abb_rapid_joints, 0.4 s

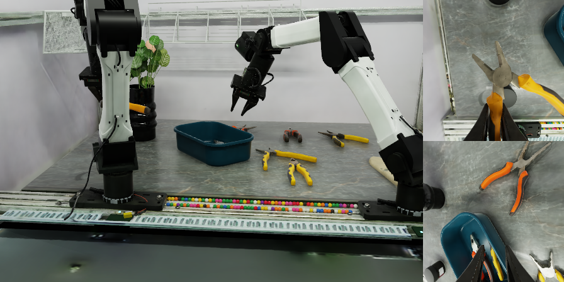R joints 39 131 121 -50 -5 39, 434 63 116, 33 38 -86, 8 -92 -38, 29. L joints 26 74 69 -72 6 26, 234 396 168, 24 1 -97, -1 -100 -1, 18. Camera -854 29 394, 96 8 -28, 9 -100 0
T_ROB_R: MoveAbsJ [39.2,131.2,121.3,-49.7,-5.3,39.3], vmax, fine, tool0;
T_ROB_R: g_MoveTo 29.3;
T_ROB_L: MoveAbsJ [26.3,74.2,69.0,-71.6,6.0,26.3], vmax, fine, tool0;
T_ROB_L: g_MoveTo 17.5;

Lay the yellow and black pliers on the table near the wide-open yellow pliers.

T_ROB_R: MoveAbsJ [47.7,136.4,135.2,-68.1,5.0,33.5], vmax, fine, tool0;
T_ROB_R: g_MoveTo 28.4;
T_ROB_L: g_MoveTo 0.0;
